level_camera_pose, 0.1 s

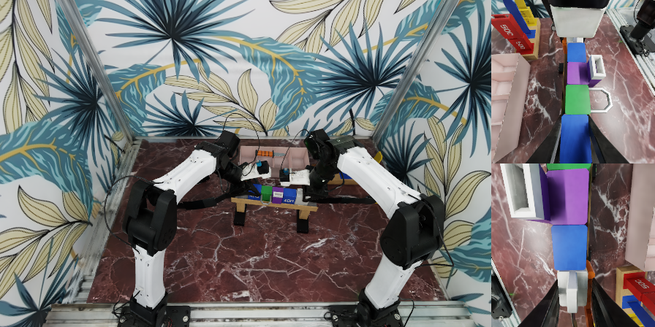R 205 706 449, -19 98 5, 11 -3 99, 37. L 46 709 466, 72 68 -9, -12 -1 -99, 30. Camera 865, 1 77 63, 100 -1 0
R551677362481598505511497599037 L512677367572568491488499401030

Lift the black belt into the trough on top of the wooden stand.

R551676362480598505511497599062 L512678366572568490488499401055
